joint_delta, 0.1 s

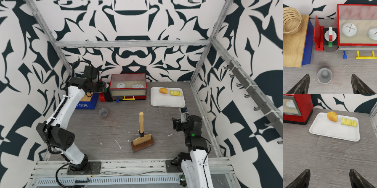R joints -9 32 29 -29 -14 -10, 248 -299 170, 84 12 -54, 15 -99 2, 69. L joints -14 98 107 -62 -8 -12, 430 224 275, 60 0 -80, 2 -100 1, 69. Camera -120 -47 884, 63 -1 -78, -2 -100 0

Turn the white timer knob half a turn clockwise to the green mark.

R500500500500500500501 L498490479496499498501
